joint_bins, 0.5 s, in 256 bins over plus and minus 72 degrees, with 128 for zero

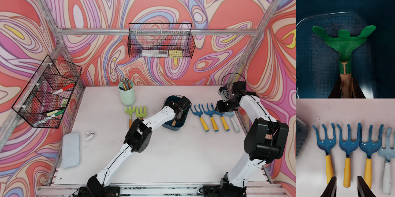R joints -12 104 85 -49 -11 -16, 423 -367 137, 40 10 -91, 10 -99 -7, 33. L joints -47 154 141 -50 -10 -13, 441 -128 24, 42 -21 -88, -53 -85 -5, 18. Camera -123 67 899, 64 -1 -77, -1 -100 0

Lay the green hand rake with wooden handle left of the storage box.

128 128 128 128 128 128 88 129 119 125 125 128 128 0
